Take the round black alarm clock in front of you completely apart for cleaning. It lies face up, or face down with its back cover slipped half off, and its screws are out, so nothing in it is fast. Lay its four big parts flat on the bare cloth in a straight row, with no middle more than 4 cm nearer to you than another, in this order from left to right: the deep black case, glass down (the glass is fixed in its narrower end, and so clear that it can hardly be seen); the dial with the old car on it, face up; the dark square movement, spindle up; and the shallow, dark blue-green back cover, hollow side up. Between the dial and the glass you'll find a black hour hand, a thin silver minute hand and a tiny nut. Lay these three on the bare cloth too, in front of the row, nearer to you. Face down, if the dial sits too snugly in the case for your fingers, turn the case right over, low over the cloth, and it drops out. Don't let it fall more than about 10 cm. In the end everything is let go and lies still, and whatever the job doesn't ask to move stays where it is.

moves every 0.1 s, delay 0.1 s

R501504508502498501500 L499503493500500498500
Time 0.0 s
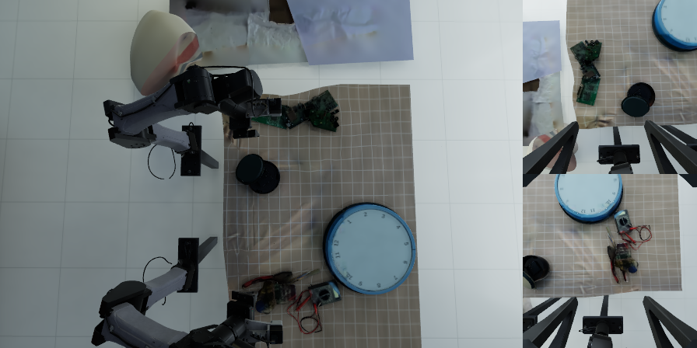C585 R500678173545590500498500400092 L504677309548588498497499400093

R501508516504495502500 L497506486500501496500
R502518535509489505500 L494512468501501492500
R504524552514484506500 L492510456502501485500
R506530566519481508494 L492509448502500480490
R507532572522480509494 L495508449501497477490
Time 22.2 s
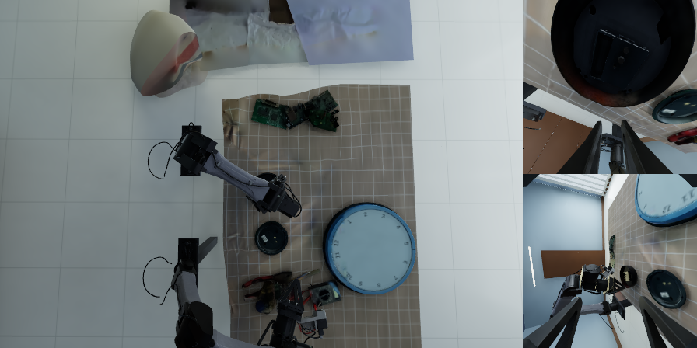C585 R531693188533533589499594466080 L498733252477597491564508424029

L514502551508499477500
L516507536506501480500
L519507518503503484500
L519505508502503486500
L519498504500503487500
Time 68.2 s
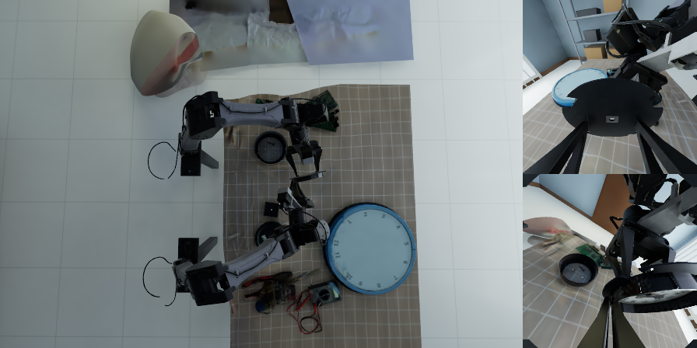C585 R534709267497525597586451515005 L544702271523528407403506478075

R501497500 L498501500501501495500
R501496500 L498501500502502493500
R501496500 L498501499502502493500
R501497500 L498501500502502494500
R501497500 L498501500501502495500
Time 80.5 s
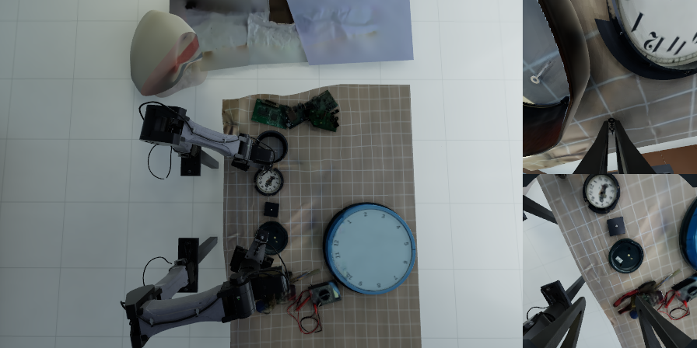C585 R499703208508597523594501465070 L488751291497600501462500408020

L501497499
L502496499
L502496499
L502497500
hold
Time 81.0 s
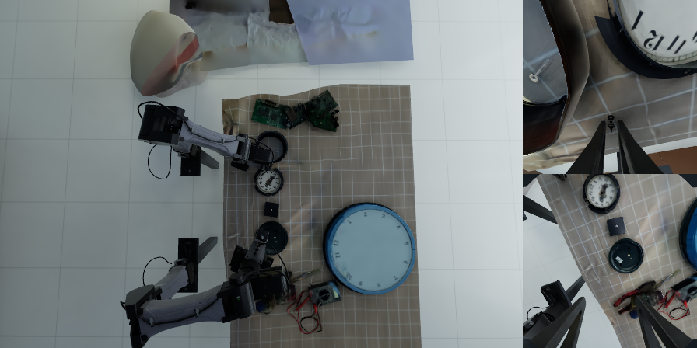C585 R499703208508597523594501465070 L489751290499600501463500407018

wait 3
L499495501
L500490500
L500473500
L499457500
L506445503500507501500
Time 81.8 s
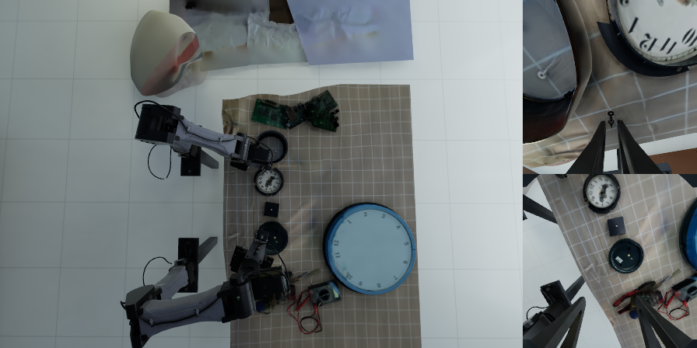C585 R499703208508597523594501465070 L489748290500600501463500407018

L511442506500515501500
L519459515502533503500
L526475522503549505500
L534491527504561505500
L539502527504569505500
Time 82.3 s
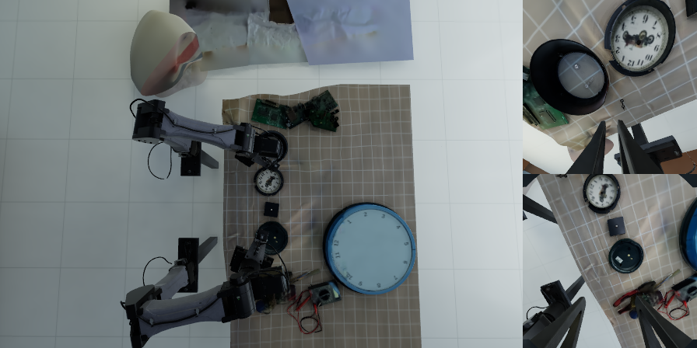C585 R499703208508597523594501465070 L501730294505600500433504426018

L533512522503561504500
L528518517502552502500
L518529510501535501500
L515536506500522500500
L510540504500512500500
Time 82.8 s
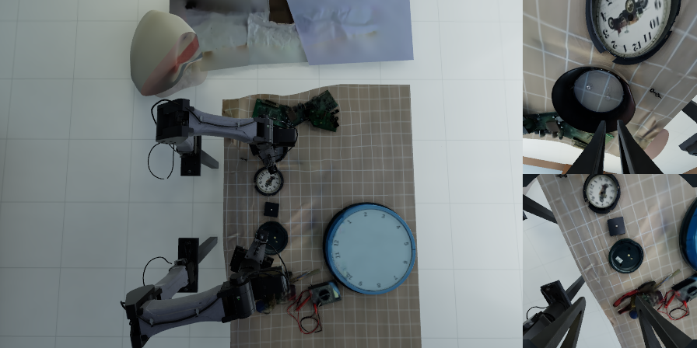C585 R499703208508597523594501465070 L510736300504600501404504473018

L505542503499507502500
L505533503499504501500
L505523503
L504515503
L502511503
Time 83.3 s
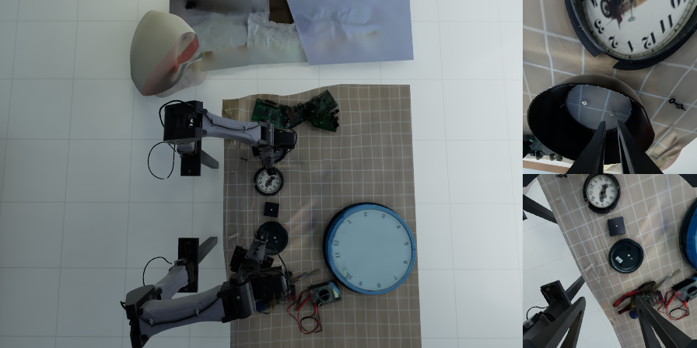C585 R499703208508597523594501465070 L511746300504600501403505477018

L500511503499501503500
L498511503499501504500
L497511503499501504500
L497510503499501504500
L497508502499501503500
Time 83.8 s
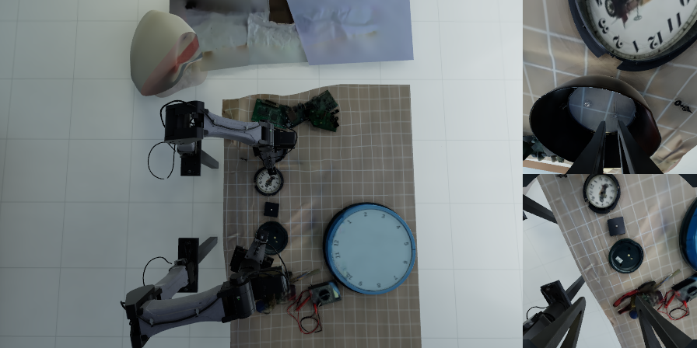C585 R499703208508597523594501465070 L512747300505600501403505478018

L499504501
L499502499
hold
hold
hold
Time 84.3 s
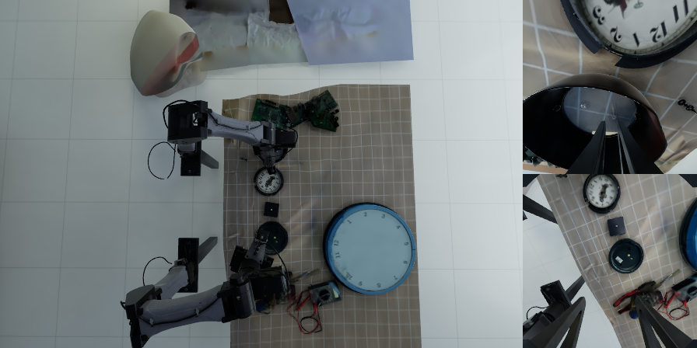C585 R499703208508597523594501465070 L511748301503600501402503478018

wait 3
L499503499499500502500
L499505499
L499505500499500503500
L500504500
L500503500
L500502500500500501500
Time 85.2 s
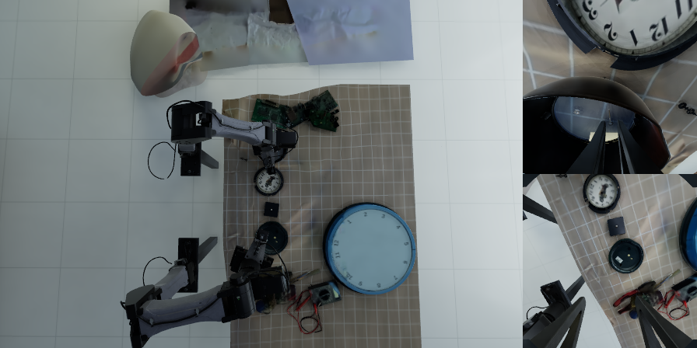C585 R499703208508597523594501465070 L510751301499600500402500478018

L500502499
L499503499500500502500
L499504500
L500500500500500500500
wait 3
L499503500500500501500
L497505500500500502500
L497505500
L497505500
L497505500500500502483
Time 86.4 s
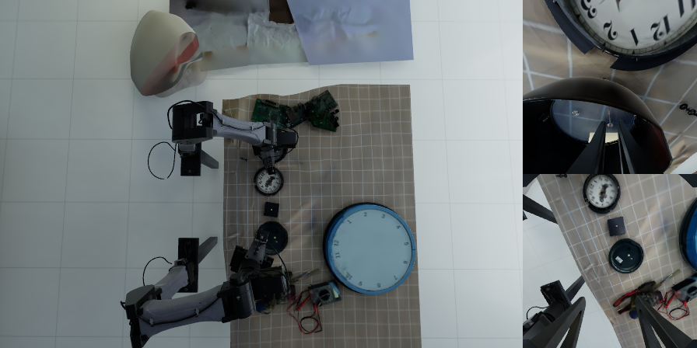C585 R499703208508597523594501465070 L510751301499600500402499478018

L497505500500500502482
L500505501501500501494
L501505501501500500494
L501505501500500500494
L502505501
L501505501
L501505501
L501505501
L501505501
L501505501
L501505501
L501505501
L501503501
L501500501
L502492501
L502483501
L502470501
L502457501
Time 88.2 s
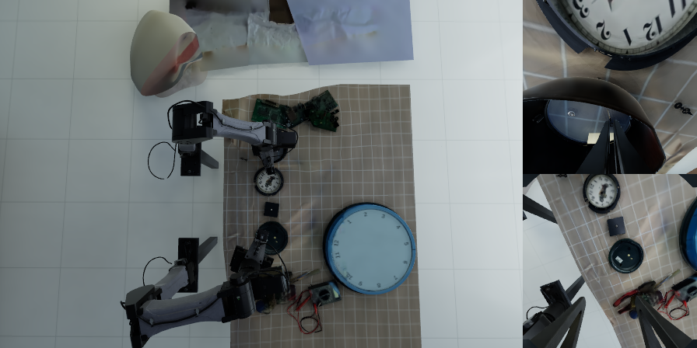C585 R499703208508597523594501465070 L509751301497600500402497478007

L502447499
L498442497
L485446487
L475454477
L460466463
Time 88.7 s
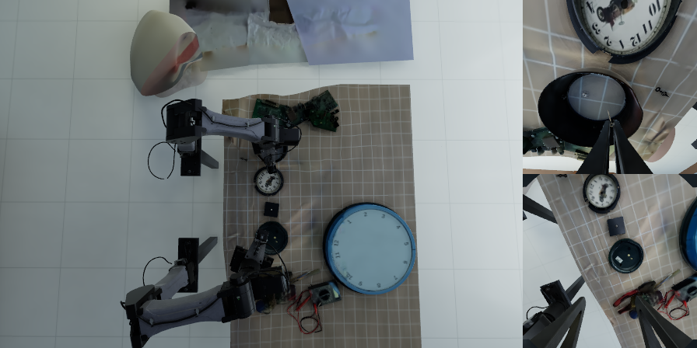C585 R499703208508597523594501465070 L509739300497600500402497479007

L450477454501499499494
L445489454501497500494
L449494458501495500494
L465506471501493499494
L477517481500493498494
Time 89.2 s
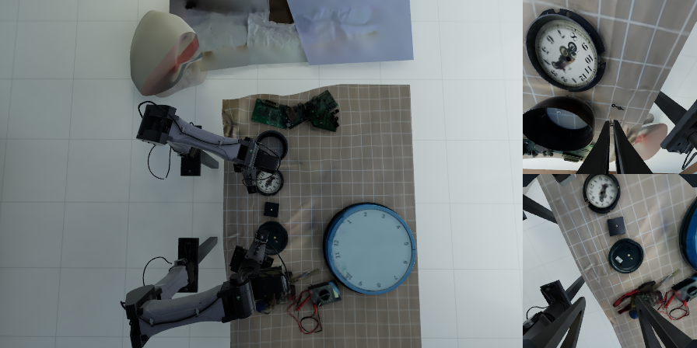C585 R499703208508597523594501465070 L490736281496600501401496485007

L491526491500493496494
L502530494499494494494
L510525493498496493494
L512523493498497493494
L511514493498498494494
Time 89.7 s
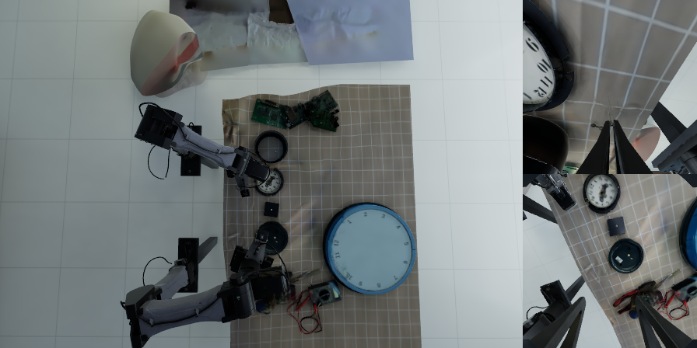C585 R499703208508597523594501465070 L485749281494600502402495479007

L510507494499499494494
L509501494499499495494
L506498495499499496494
L504498496
L502497497
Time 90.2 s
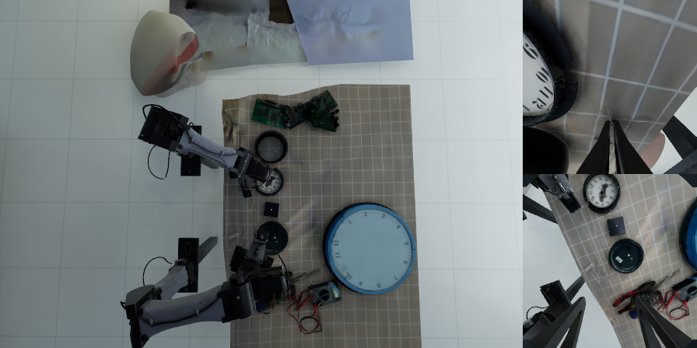C585 R499703208508597523594501465070 L487751280497600501402498479007

L502497497500499498514
L501497497500499498512
L501497498500499499509
L502497500
L502497500
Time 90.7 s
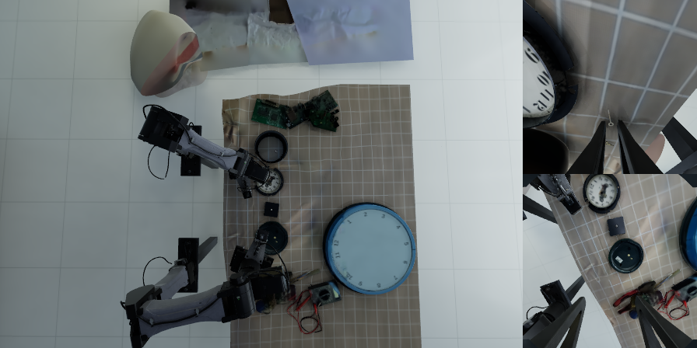C585 R499703208508597523594501465070 L487751279498600500402498478018

L502497500
L502497500
L502497500
L502497500
L502498500
L502498500
L502498500
L502498500
L502498500
L502498500
L501498500
L501498500
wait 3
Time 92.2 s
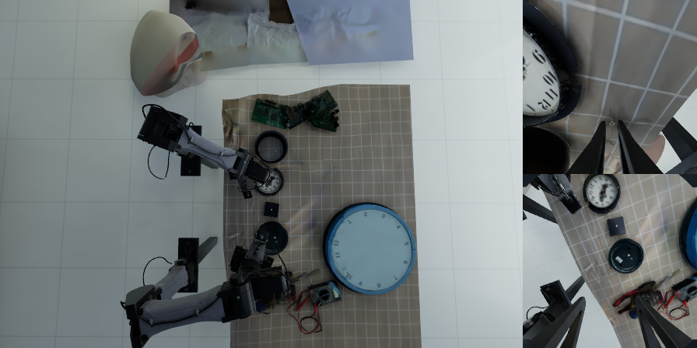C585 R499703208508597523594501465070 L487751279499600500402499478018

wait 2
L499495501
L500489501
L500472501
L500457501
L507450507501503500500
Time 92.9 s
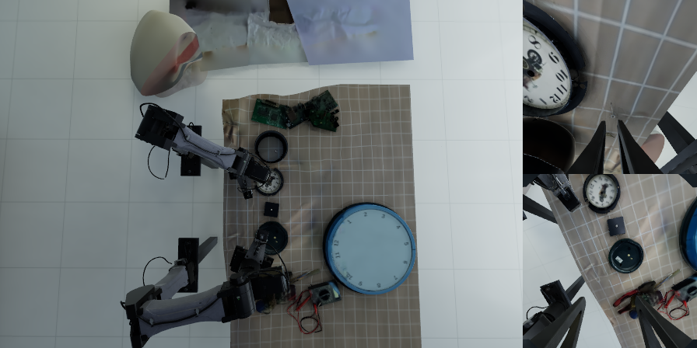C585 R499703208508597523594501465070 L489745278500600500402500478018

L512452515502505502500
L527471529503509503500
L539487539504513504500
L550504543504518504500
L556512543504522504500
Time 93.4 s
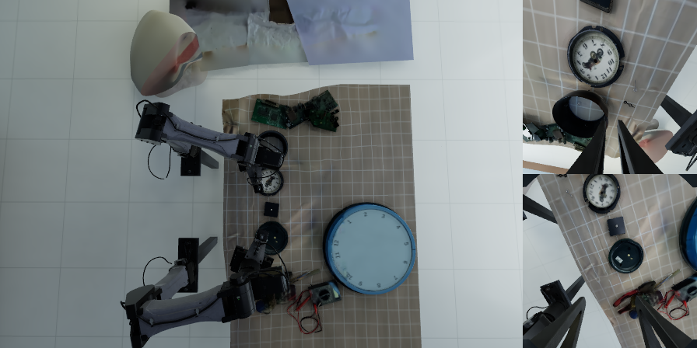C585 R499703208508597523594501465070 L505727287506600499402505483018

L552518536503522503500
L546522530503520502500
L528535519502516502500
L517545512501511501500
L510548506501507500500
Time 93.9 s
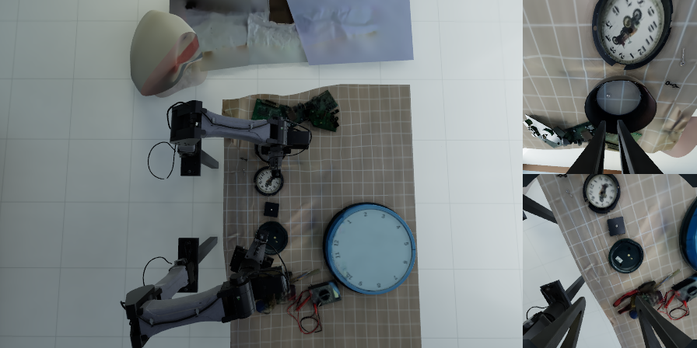C585 R499703208508597523594501465070 L520732297504600500400504500018

L504552504501505501500
L502545504501503502500
L502537504
L502527503
L500523503
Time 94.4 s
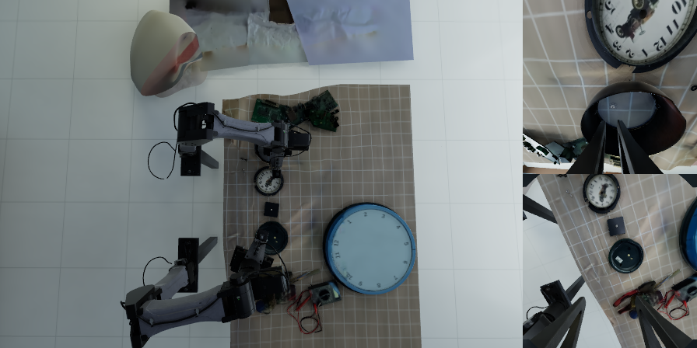C585 R499703208508597523594501465070 L523742297506600500400506504018

L497522504501501503500
L495522504501501504500
L495522504501501504500
L494522504501501504500
L495519503500501504500
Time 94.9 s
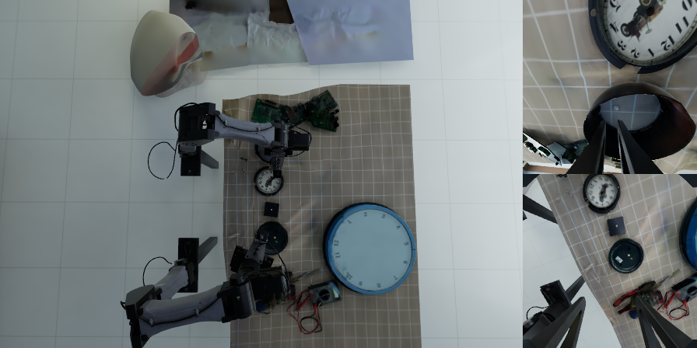C585 R499703208508597523594501465070 L523744297506600500400506504018

L497511503
L501503502
hold
hold
hold
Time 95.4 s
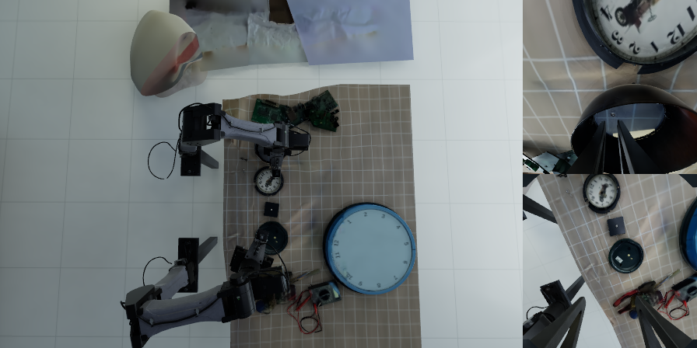C585 R499703208508597523594501465070 L522747298504600501400504505018

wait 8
L499502500
L499505501500500502500
L498507501500500503500
L498509501500500504500
L499508501500500503500
L499506501
L500504501500500502500
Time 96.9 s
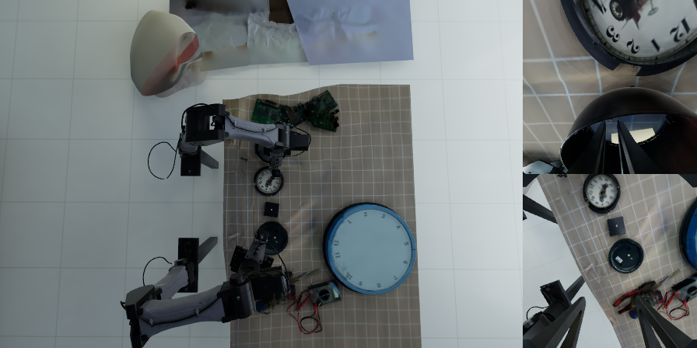C585 R499703208508597523594501465070 L521750299500600501400500505018

L500504500
L499505500
L500505500500500502500
L499505500
L499507500500500503500
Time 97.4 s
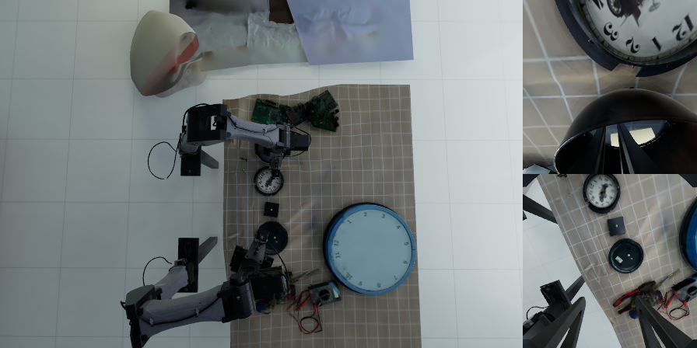C585 R499703208508597523594501465070 L521751299499600501400499505018

L500500500500500500500
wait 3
L499503500500500501500
L497506500500500502500
L497506500
L497506500
L498505500500500502483
L497506500500500502483
L501505500500500500495
L502505500500500500495
L502505500500500500495
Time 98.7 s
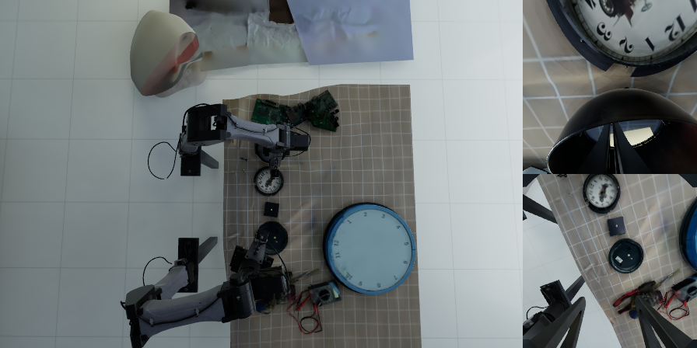C585 R499703208508597523594501465070 L520751299497600501400497505007

L502505500
L502505500
L502505500
L502505500
L502505500
L502505500
L502505500
L502505500
L502502500
L502500500
L502491500
L502482500
L502468500
L502454500
L501445497
L496440494
L481446481
L470451469
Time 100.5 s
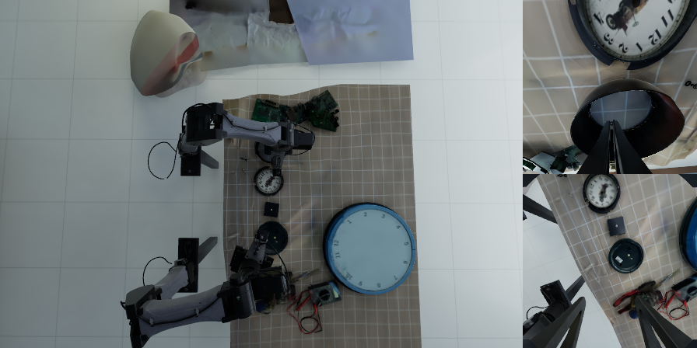C585 R499703208508597523594501465070 L520743299495600501400495504007

L458462454
L447474446
L443483445500497500495
L445484446500495498495
L450486449499493497495
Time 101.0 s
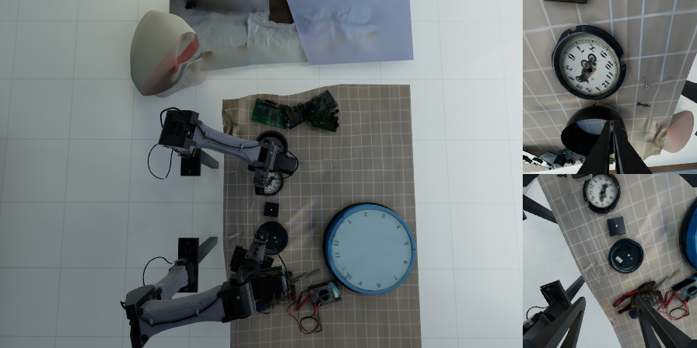C585 R499703208508597523594501465070 L504736280496600502401495510007

L454487451499492496495
L466500463498492496495
L476511473498492496495
L490522485497492495495
L501528489496493494495
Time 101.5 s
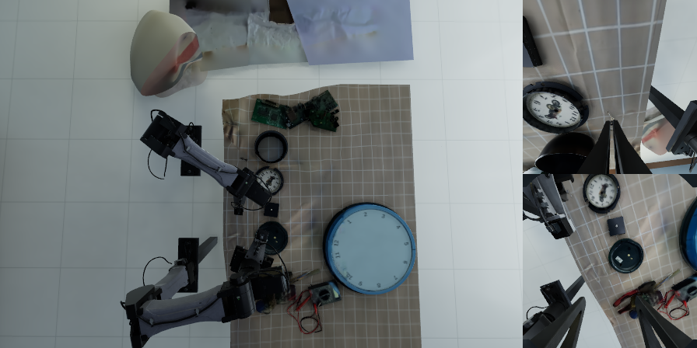C585 R499703208508597523594501465070 L486740266494600505401493509007

L507526489496495494495
L509523489496497494495
L509513488496498494495
L508506489496499494495
L507499490497499495495
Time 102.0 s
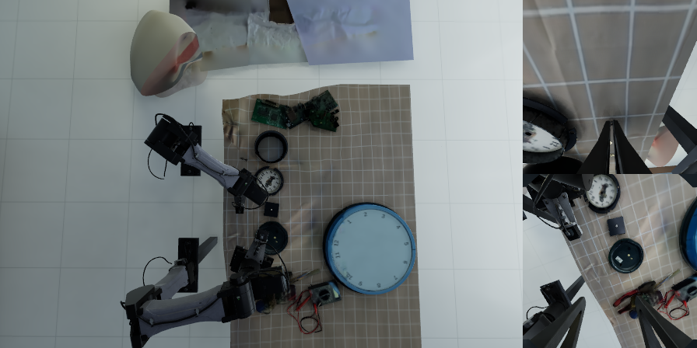C585 R499703208508597523594501465070 L486751266496600504400495505006

L505497491498499497495
L503496493498500498495
L502495493
L502495493498500498514
L502495493498500498512
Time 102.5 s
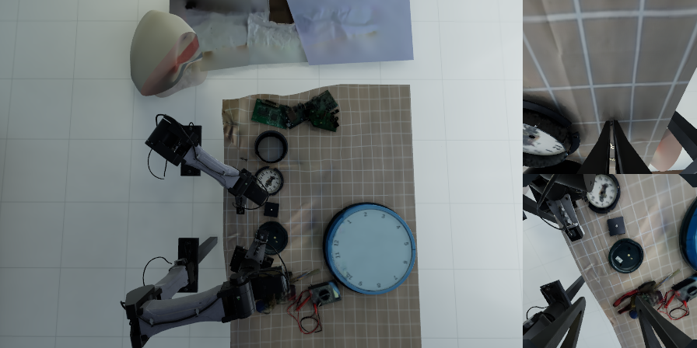C585 R499703208508597523594501465070 L487752265497600503400497504007

L501495493498500498509
L500495494
L500495494
L500495494
L500495494
L500495494
L500495494
L500495494
L500495494
L500495494
L500495494
L500495494
L500492494
L500489494
L500476495
L500464495
L501445498498496498500
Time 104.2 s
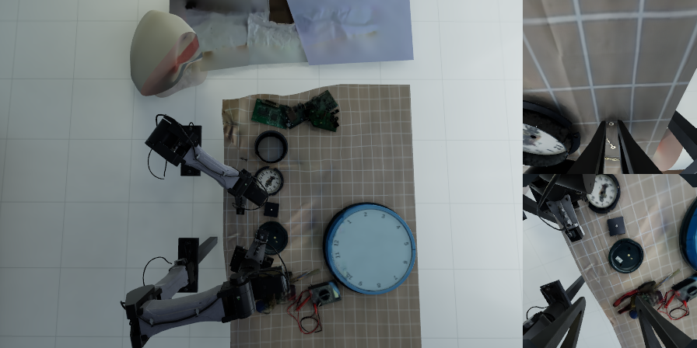C585 R499703208508597523594501465070 L487751265497600503400497505018

L503431501497492497500
L502424514496481497500
L498425527496471499500
L496428539496461501513
L495430543495456501513
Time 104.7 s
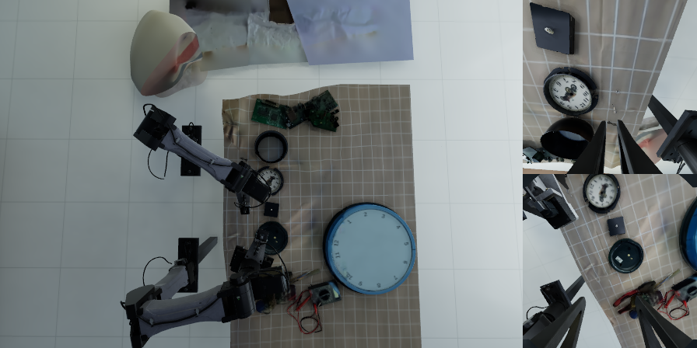C585 R499703208508597523594501465070 L491727269502600499402502482023

L494432541495455501523
L492434539494455501517
L491446530494463500525
L489457522495471498517
L487471511496483499517
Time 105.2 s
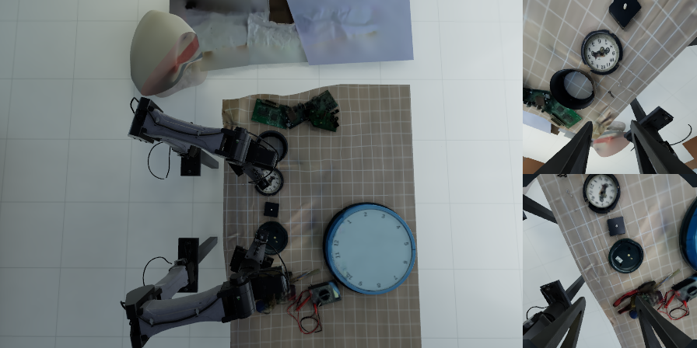C585 R499703208508597523594501465070 L494709283505600496421501439058

L489478505497490498509
L493482502497494497500
L495483501497496496500
L496483501497497496500
L497483501497497496500
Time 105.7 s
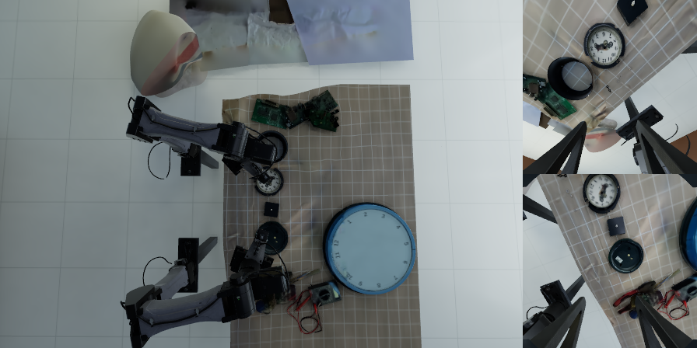C585 R499703208508597523594501465070 L491706284503600496427499432070

L497485501498498496500
L498491500498499497500
L499497500
hold
L502501500
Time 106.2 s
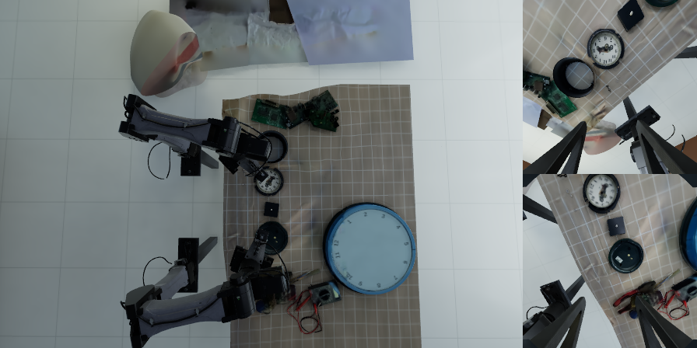C585 R499703208508597523594501465070 L490702285507600493428500430070

L502501500
L502501500
hold
L501501499
L501501499
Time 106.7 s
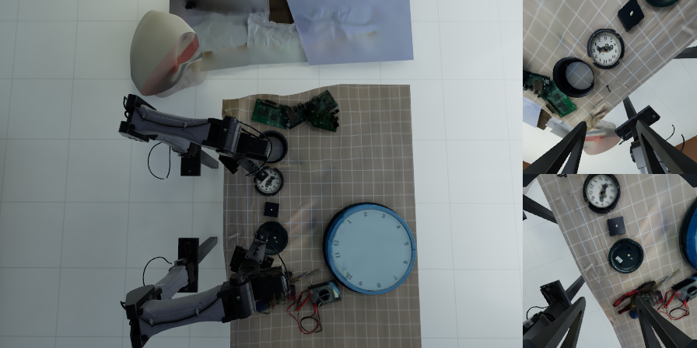C585 R499703208508597523594501465070 L490702285507600493429500430070

L502501500
L501501500
hold
hold
hold
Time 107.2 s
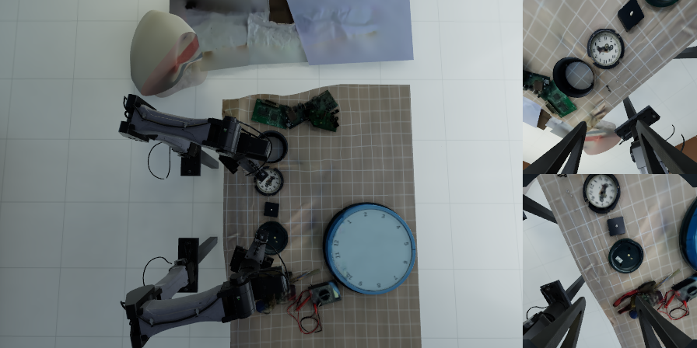C585 R499703208508597523594501465070 L490702285507600493429500430070

hold
hold
hold
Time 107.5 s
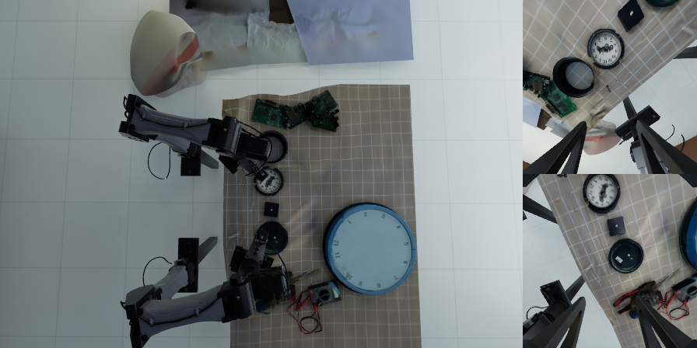C585 R499703208508597523594501465070 L490702285507600493429500430070

hold
hold
hold
hold
hold
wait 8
done
